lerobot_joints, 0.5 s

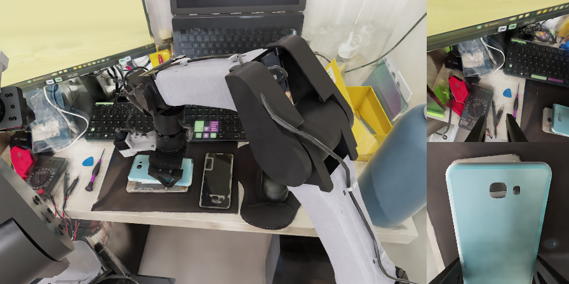R joints 51 127 101 -59 -6 -39, 262 152 39, -4 13 -99, 100 0 -4, 76. L joints 49 71 62 -47 22 27, 250 409 206, 61 15 -78, 26 -97 2, 24. Camera -85 -4 561, 63 10 -77, 10 -99 -5
{"right_j1.pos": 51.3, "right_j2.pos": 127.2, "right_j3.pos": 101.1, "right_j4.pos": -58.8, "right_j5.pos": -6.3, "right_j6.pos": -38.7, "right_grip.pos": 83, "left_j1.pos": 49.2, "left_j2.pos": 70.6, "left_j3.pos": 62.5, "left_j4.pos": -47.4, "left_j5.pos": 22.0, "left_j6.pos": 27.1, "left_grip.pos": 26}

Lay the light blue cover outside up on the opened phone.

{"right_j1.pos": 51.3, "right_j2.pos": 127.2, "right_j3.pos": 101.4, "right_j4.pos": -60.0, "right_j5.pos": -6.3, "right_j6.pos": -38.5, "right_grip.pos": 38, "left_j1.pos": 49.2, "left_j2.pos": 70.6, "left_j3.pos": 62.5, "left_j4.pos": -47.2, "left_j5.pos": 21.9, "left_j6.pos": 27.1, "left_grip.pos": 26}
